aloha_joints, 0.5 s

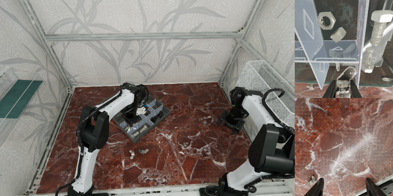R joints -15 91 75 -74 0 30, 266 -373 123, -1 2 -100, -70 -72 0, 59. L joints -31 126 109 -78 -6 21, 355 116 74, -3 15 -99, -78 -62 -7, 19. Camera -120 36 816, 67 -3 -74, -5 -100 0
[-0.547, 2.190, 1.897, -1.370, -0.109, 0.360, 0.20, -0.254, 1.592, 1.301, -1.293, -0.007, 0.522, 0.64]

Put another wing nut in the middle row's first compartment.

[-0.539, 2.234, 1.858, -1.281, -0.162, 0.351, 0.00, -0.254, 1.592, 1.301, -1.293, -0.007, 0.522, 0.65]
